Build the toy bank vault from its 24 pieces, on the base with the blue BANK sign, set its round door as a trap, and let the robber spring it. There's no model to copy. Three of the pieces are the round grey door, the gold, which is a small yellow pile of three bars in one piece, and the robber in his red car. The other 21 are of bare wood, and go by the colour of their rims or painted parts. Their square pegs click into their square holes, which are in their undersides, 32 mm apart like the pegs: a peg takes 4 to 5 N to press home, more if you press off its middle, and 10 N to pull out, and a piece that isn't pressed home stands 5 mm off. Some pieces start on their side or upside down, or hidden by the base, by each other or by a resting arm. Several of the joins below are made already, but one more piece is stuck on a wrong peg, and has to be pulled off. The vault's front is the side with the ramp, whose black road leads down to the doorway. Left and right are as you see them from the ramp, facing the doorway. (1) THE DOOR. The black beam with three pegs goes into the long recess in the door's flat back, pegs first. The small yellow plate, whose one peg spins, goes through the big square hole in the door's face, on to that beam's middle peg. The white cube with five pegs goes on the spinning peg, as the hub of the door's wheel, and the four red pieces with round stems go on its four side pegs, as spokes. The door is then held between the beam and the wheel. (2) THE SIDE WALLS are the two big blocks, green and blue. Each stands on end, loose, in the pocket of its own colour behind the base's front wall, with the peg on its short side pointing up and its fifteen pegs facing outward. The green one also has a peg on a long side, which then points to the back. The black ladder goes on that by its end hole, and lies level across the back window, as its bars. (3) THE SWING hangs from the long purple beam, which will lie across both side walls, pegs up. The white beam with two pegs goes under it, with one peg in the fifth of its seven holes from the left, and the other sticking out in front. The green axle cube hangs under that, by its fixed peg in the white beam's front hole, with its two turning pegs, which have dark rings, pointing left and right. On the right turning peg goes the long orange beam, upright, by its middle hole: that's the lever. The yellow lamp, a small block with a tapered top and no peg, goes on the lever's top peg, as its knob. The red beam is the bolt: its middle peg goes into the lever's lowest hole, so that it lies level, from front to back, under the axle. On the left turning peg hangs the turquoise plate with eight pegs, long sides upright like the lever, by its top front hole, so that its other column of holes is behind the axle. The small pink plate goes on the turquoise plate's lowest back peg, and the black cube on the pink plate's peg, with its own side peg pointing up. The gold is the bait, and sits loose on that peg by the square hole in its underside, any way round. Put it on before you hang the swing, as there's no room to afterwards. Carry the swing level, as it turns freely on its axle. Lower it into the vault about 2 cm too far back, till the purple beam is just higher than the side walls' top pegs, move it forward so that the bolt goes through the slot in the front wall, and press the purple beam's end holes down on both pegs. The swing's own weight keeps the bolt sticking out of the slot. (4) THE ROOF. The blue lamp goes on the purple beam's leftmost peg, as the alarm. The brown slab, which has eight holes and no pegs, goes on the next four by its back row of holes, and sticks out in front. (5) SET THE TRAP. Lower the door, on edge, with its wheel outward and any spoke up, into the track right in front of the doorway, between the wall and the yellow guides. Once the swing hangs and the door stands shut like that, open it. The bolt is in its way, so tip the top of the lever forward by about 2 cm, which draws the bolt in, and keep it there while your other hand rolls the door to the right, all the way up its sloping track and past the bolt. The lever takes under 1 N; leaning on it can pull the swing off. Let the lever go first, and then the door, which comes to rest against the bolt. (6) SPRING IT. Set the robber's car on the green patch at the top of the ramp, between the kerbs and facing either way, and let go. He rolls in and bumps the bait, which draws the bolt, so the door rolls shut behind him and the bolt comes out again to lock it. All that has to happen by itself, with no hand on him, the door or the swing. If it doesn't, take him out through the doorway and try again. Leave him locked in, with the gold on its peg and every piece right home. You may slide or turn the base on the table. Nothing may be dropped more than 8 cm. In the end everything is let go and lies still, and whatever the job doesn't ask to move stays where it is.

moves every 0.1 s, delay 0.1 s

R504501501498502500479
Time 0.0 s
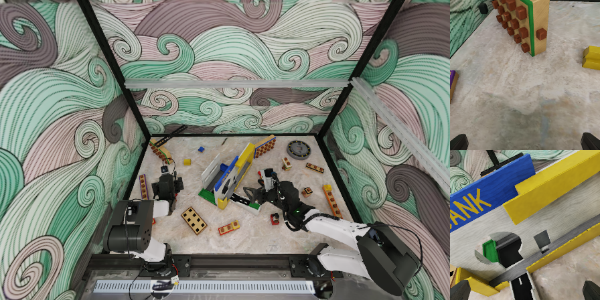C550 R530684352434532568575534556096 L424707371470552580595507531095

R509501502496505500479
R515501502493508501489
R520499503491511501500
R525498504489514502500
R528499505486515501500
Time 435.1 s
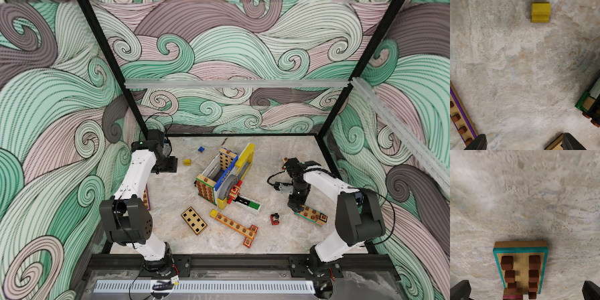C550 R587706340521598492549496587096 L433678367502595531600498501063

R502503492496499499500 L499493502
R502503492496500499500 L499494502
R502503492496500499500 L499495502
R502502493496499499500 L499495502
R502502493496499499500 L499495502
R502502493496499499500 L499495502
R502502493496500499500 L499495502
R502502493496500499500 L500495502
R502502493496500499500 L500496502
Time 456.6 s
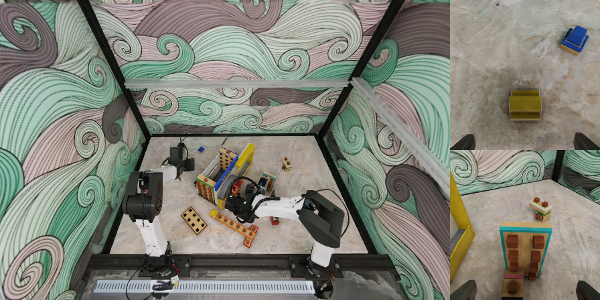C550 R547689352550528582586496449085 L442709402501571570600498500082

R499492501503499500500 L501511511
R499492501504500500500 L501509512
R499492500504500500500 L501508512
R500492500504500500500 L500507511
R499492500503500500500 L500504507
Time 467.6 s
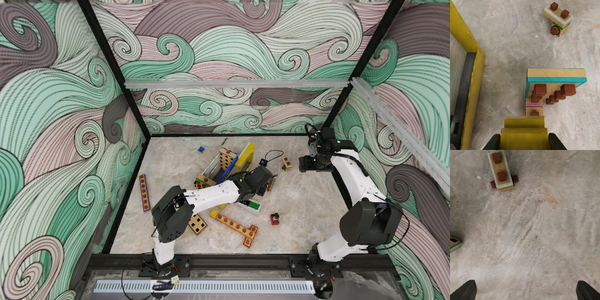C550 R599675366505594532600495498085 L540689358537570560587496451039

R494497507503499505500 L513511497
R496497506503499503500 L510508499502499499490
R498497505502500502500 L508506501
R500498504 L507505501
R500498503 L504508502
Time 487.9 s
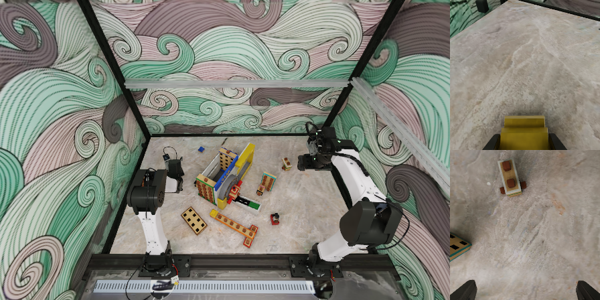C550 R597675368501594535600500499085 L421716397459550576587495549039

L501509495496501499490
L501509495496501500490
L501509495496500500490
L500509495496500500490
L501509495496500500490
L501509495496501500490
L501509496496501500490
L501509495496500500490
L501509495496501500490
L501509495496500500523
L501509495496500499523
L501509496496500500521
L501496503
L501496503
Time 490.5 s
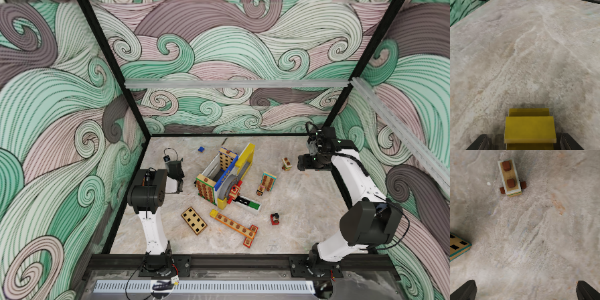C550 R597675368501594535600500499085 L420719395459554573587498550060

L501496502
L501496502
L505493496
L510489489501501500500
L515482478
L519475470
L519469472500499499523
L516464478501498498523
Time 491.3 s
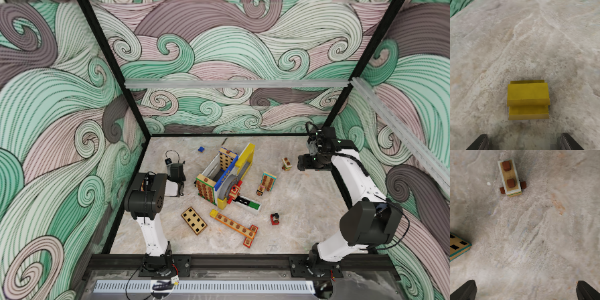C550 R597675368501594535600500499085 L425718387461558572588500547065

L507466488499496497512
L501473493496496496500
L497480498494496496500
L497478503495497496500
L499477504497498495500
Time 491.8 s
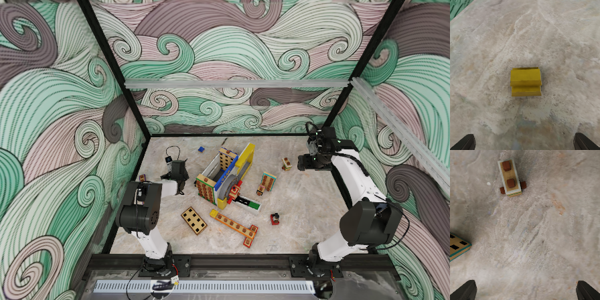C550 R597675368501594535600500499085 L428710382463566565587501549082

L497477504498498495500
L495482507500498495500
L494487511501498496500
L494489513503498497500
L495493515504499498500
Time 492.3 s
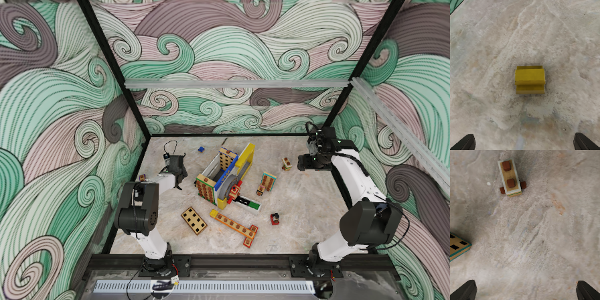C550 R597675368501594535600500499085 L427708382464573558587502550082

L496497514505499498500
L496498514505499499500
L496496516506500499500
L496493518507500499500
L496489519508500500500
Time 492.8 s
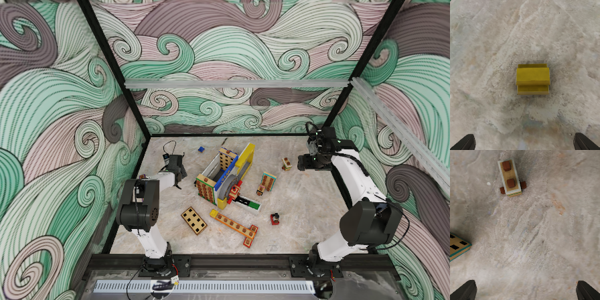C550 R597675368501594535600500499085 L426712383465576555586503551082

L497485518509500500500
L498484518509500500500
L498484517509500500500
L498484516509500500500
L498485516509500500500
L498485516509500500500
L498485516509500501500
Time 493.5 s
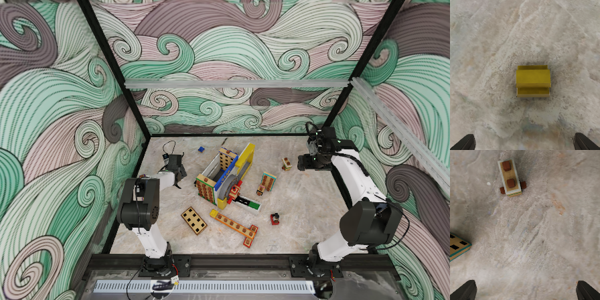C550 R597675368501594535600500499085 L426712384466576555586502551082

L498485515509500501500
L498486515508500501500
L498486514508500501500
L498486514508500501500
L498486514508500501500
L497486514508500501500
L498486514508500501500
L498486514508500501500
L498486514508500501500
L498486514508500501500
L498486514508500501500
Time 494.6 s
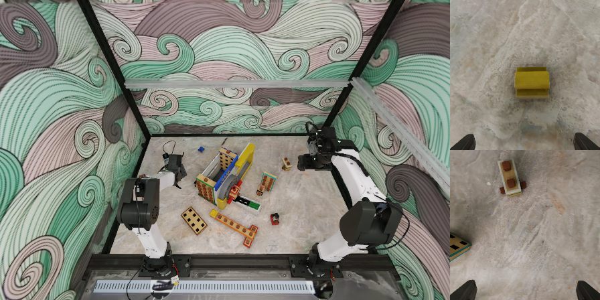C550 R597675368501594535600500499085 L426712384466575556586501551082

L498487513507500501500
L498489510506500501500
L498492507504499500500
L498494504
L498495503
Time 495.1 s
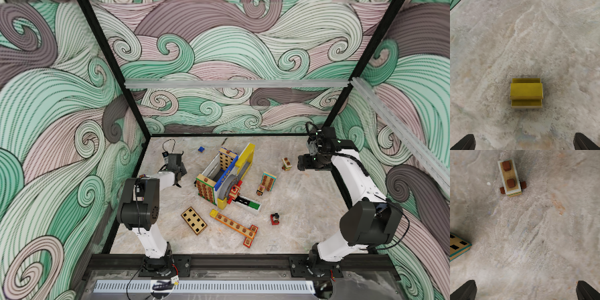C550 R597675368501594535600500499085 L426710387466572560586499550082

L498496503
L498496503
L498496503
L498496503
L498496503
L499497502
L499497501
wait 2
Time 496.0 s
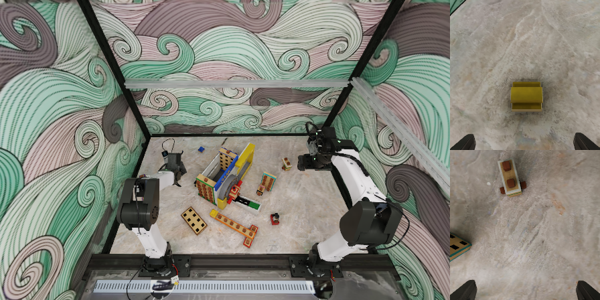C550 R597675368501594535600500499085 L425709387466572561586498551082

L497502506
L495506511
L493509516
L494513516
L495514514
L497512512
L498511510
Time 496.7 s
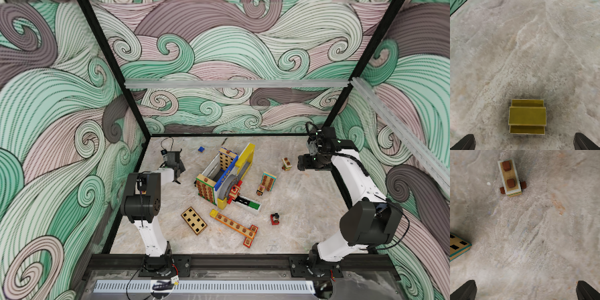C550 R597675368501594535600500499085 L422713393464571560585498553082

L500508507
L500507506
L500507505
L500508506
L500508505
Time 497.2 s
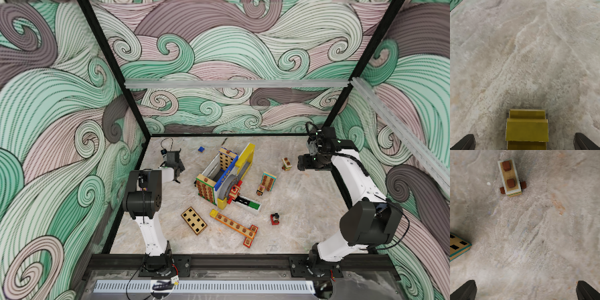C550 R597675368501594535600500499085 L421714395464571561585498553082

L500508505
L501507504
L501506503
L502506502
L502505501
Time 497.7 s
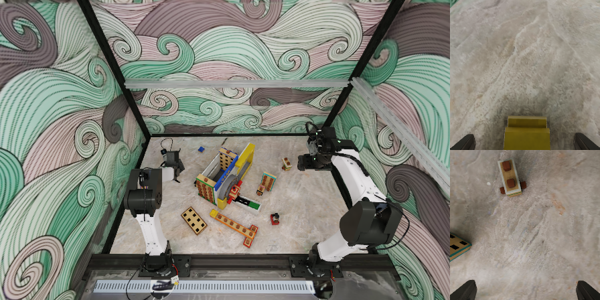C550 R597675368501594535600500499085 L420716397464571561585498553082

L502504501
L502504501
L502504501
L502504501
L503505500
L503505500
L503505500
L503505500
L503505500
L502505500
L502503500
hold
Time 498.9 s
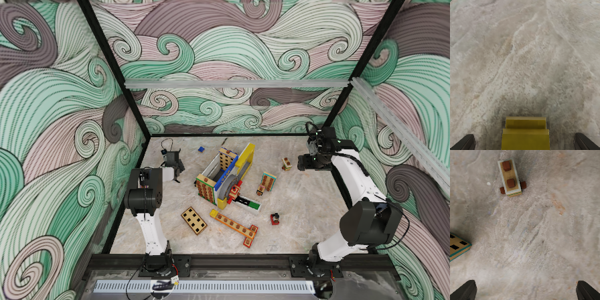C550 R597675368501594535600500499085 L420717397465571561586498552082

hold
L501500500500501500460
L501500500500501500460
L500500500500501500460
L500500499500500500460
